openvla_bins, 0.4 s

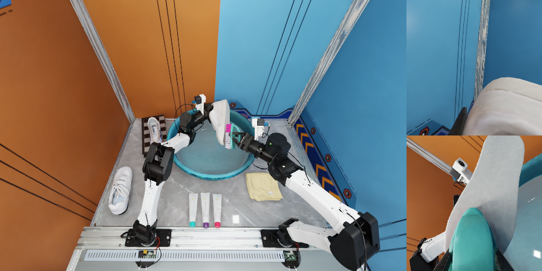R 129 1 716, -75 -46 47, 42 21 88, 44. L 75 -159 844, 82 -57 -4, 42 65 -64, 15. Camera 882, 0 -64 -77

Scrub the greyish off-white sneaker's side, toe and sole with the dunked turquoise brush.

131 135 121 130 128 128 91 128 128 128 128 128 128 0
